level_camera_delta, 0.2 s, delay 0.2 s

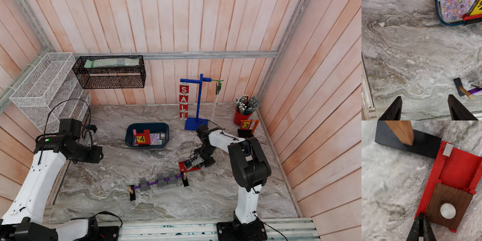R 96 866 412, -22 97 -13, -50 0 86, 5. L -368 685 372, 4 93 36, 99 0 -11, 60. Camera 893, 0 77 64, 100 0 0

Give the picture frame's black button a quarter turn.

R500498500500501500512 L500500500500500500499
